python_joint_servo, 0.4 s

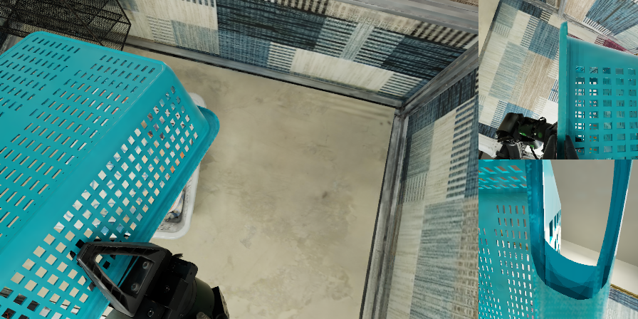R joints 32 77 61 79 -14 -41, 259 -97 570, 26 44 86, -2 -88 47, 8. L joints -6 84 88 -8 65 -108, 367 114 441, 33 -94 -4, 38 10 92, 6. Camera 304 -216 866, 22 5 -97, 24 -97 0
right.servo_j([0.565, 1.345, 1.060, 1.382, -0.246, -0.707])
right.gripper.move(0.008)
left.servo_j([-0.102, 1.471, 1.537, -0.137, 1.132, -1.891])
left.gripper.move(0.006)

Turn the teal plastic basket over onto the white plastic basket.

right.servo_j([0.564, 1.371, 1.043, 1.475, -0.300, -0.710])
right.gripper.move(0.000)
left.servo_j([-0.095, 1.458, 1.531, -0.061, 1.131, -1.897])
left.gripper.move(0.000)
